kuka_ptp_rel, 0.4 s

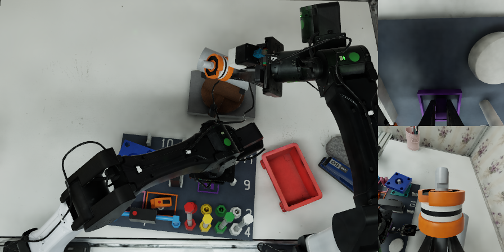R joints 10 95 95 -60 -52 -71, 345 -114 298, 19 83 -52, 96 -5 27, 14. L joints -62 131 104 -64 1 -57, 200 -82 25, -1 0 -100, -10 -99 0, 11. Camera -23 -23 990, 34 0 -94, 1 -100 1

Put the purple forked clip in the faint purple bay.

R: GRIP(0.0)
L: PTP_REL {A1 0.14, A2 -0.10, A3 -0.07, A4 0.42, A5 0.61, A6 0.61}
L: GRIP(28.1)
